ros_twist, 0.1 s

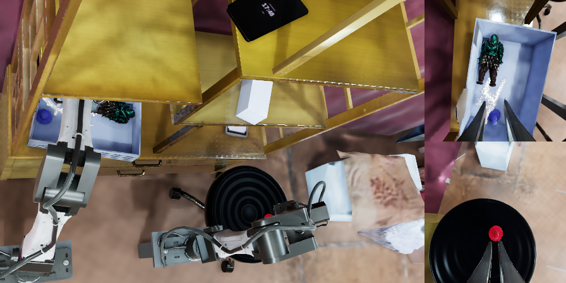R 61 -547 26, 10 -49 -86, -98 -19 -1, 9. L 385 78 115, -1 -40 -92, -100 -5 3, 26. Camera 4 344 1217, 22 -47 -85, -11 -88 46

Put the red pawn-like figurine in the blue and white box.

right_twist: {linear: {x: 0.001, y: -0.010, z: 0.008}, angular: {x: -0.06, y: -0.01, z: 0.00}}
right_gripper: {position: 0.008}
left_twist: {linear: {x: -0.017, y: -0.004, z: -0.031}, angular: {x: 0.02, y: 0.07, z: 0.04}}
left_gripper: {position: 0.026}
